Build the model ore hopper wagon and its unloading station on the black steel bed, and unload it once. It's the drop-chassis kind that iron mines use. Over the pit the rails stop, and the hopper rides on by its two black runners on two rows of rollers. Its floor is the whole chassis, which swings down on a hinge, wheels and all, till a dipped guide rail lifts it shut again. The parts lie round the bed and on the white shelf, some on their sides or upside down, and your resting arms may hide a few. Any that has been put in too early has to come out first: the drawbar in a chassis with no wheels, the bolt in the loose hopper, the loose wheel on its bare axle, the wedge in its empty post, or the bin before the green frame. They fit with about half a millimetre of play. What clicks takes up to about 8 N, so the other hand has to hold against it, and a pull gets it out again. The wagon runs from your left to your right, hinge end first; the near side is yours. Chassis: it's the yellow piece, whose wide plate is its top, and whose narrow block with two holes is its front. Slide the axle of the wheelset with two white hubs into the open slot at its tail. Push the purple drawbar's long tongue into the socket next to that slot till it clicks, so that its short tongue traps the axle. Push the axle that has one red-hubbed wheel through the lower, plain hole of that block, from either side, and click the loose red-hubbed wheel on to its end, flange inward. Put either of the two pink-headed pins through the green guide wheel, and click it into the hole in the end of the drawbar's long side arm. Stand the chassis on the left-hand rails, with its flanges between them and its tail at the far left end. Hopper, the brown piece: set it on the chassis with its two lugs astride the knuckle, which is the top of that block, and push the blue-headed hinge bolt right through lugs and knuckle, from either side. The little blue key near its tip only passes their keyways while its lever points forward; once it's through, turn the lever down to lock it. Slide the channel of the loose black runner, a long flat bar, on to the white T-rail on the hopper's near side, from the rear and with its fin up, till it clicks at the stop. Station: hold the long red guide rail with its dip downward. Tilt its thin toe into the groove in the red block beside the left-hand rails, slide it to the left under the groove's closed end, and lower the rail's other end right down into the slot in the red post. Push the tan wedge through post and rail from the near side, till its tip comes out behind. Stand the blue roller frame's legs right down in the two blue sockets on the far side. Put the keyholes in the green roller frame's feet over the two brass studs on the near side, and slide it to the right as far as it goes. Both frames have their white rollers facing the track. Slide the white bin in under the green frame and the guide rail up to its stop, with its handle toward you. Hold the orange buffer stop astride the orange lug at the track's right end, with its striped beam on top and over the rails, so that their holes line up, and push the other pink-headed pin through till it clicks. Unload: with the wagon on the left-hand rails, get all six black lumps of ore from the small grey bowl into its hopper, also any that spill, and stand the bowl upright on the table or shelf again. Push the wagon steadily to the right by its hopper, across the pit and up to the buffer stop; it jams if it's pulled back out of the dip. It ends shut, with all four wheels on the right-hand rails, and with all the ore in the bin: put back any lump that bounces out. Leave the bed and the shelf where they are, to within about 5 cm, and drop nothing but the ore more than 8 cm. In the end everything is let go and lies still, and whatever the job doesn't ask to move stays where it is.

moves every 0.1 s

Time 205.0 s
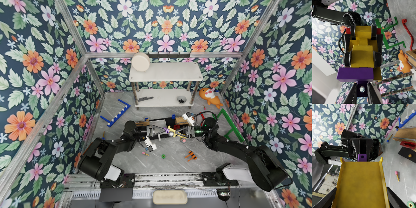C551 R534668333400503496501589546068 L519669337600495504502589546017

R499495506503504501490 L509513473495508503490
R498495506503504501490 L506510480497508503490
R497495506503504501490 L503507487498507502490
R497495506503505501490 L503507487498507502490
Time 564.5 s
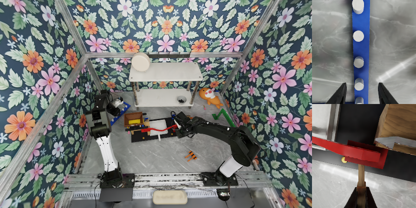C551 R549711352487596524593503536011 L429715397518597519584495446048

R501499507503509499490
R500499507503509499490
R498499506503509499490
R498500506502509499490
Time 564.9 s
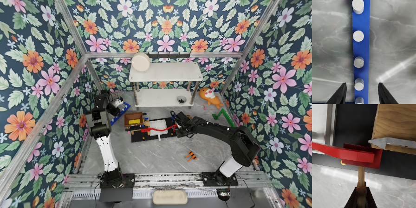C551 R548711352489596526596503529011 L429715397518597519584495446048

R499501505502509498490
R499501505501509498490
R499501505501509498490
R498501506501509498490
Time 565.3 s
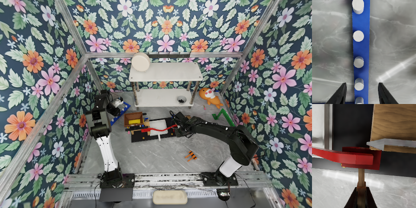C551 R547711353491596527597503523011 L429715397518597519584495446048

R497501506502509498490
R497501506502508498490
R498501508502506499490
R498500510501505499490
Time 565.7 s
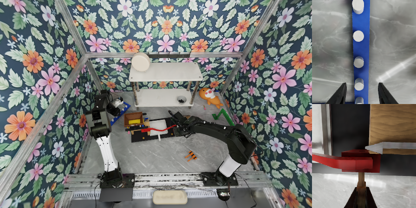C551 R547711354493596528599503517011 L429715397518597519584495446048

R499500509501503499490
R499500507501503499490
R499500505
R498500505
R499500505
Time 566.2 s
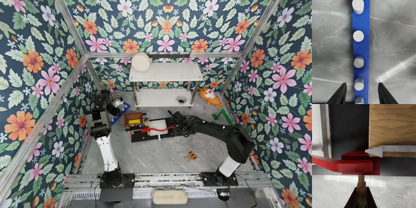C551 R546711354494596527599502516011 L429715397518597519584495446048

R499500505
R499500505
R499500504
R500500503
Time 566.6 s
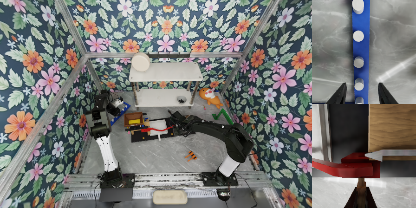C551 R546711355494596528599502515011 L429715397518597519584495446048

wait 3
R498499504502500500490
R496499507504500501490
R496497510505500501490
R496495511505500502490
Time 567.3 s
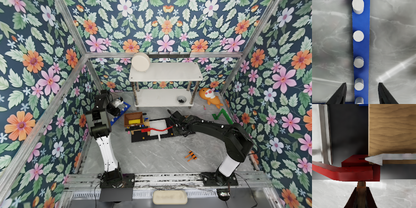C551 R546711356495595529599501514011 L429715397518597519584495446048

R495494513506501502490
R494492514507501503490
R493491516507500503490
R493491519507500503490
R492491522507500503490
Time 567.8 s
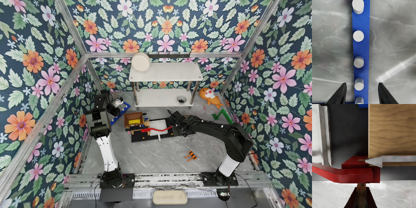C551 R546711357495595530599501514011 L429715397518597519584495446048

R492490525507501503490
R492490524507501504490
R492490524508501504490
R492492520507500504490
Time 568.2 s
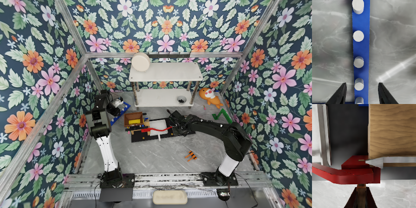C551 R546711357496596528599500514011 L429715397518597519584495446048

R493494517506500504490
R493495514505500504490
R494496511504499503490
R494497510503499503490
R495498507502499503490
R496500505501499502490
R496500504
R496500504
R496500504
R496500504
R496500504
R496500504
R496500504
R496500504
R496500504
R496500504
R496500504
R496500504
R496500504
R496500504
R496497504504500502490
R496494505507502502490
R495492507508502503490
R493490509510502504490
R495488513511503504490
R495487515511504504490
R495485517511504505490
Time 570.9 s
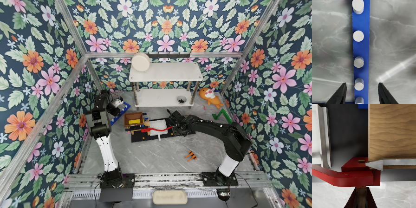C551 R546712357496595530599500514011 L429715397518597519584495446048

R494484520512503505490
R493484522511503505490
R492484525511503504490
R491484528511503504490
R491484532511502504490
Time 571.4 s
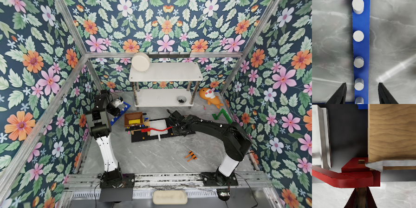C551 R546712357496595530599500514011 L429715397518597519584495446048

R491484531511502505490
R491484531512503505490
R493486525510502504490
R494489520508501503490
R495490516506501503490
R495492513505501502490
R496493511504501502490
R497494508503500501490
R498495506502500501490
R498497504
R498498503501500500490
R498498503
R498498503
R498498503
R498498503
R498498503
R498498503
R498498503
R498498503
R498498503
R498498503
R498498503
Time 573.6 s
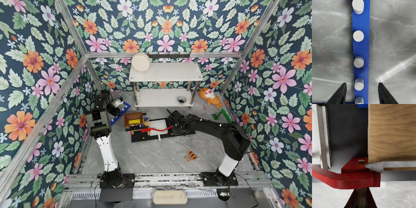C551 R546712357497596528599499514011 L429715397518597519584495446048

R498498503
R498498503
R499499502
R500500501
R500500501500500500523
R500500500500500500523
R507496491497500497519
R518495476492501492500
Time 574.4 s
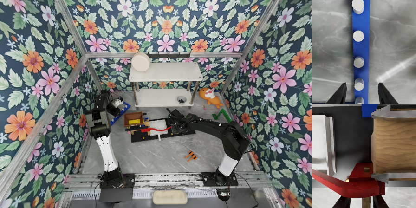C551 R544711360494595531599502514033 L429715397518597519584495446048

R521496473490501491500
R514481476494500494500
R506467481498500498500
R505468483
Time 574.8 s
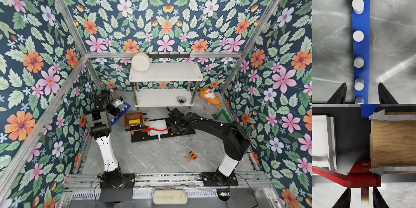C551 R544706360494595531599502514033 L429715397518597519584495446048

R508477482
R513492478495501495500
R516501476493501493500
R516501477494501494500
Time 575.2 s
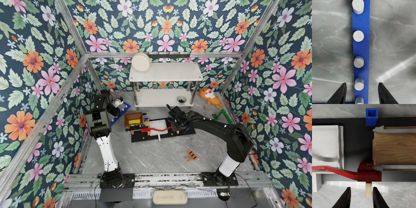C551 R542702360492594533599504514033 L429715397518597519584495446048

R515500478494501494500
R514500480495501495500
R514502483495501495500
R512506487495501495500
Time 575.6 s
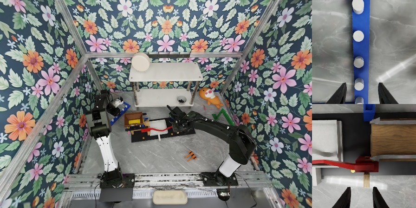C551 R544701357494595531599502514033 L429715397518597519584495446048

R509507491496500496500
R505505495497500497500
R502503498
hold
